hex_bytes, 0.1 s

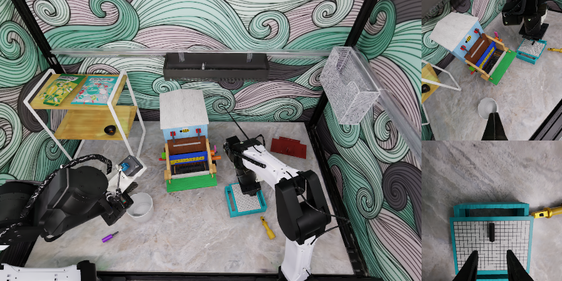R 146 792 436, 26 96 4, 17 0 -99, 32. L -187 503 285, 40 62 67, 66 31 -68, 0. Camera 885, 0 76 65, 100 0 0

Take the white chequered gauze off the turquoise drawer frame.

8047FF81B7FC7FB803A6E800800800800800800FFF
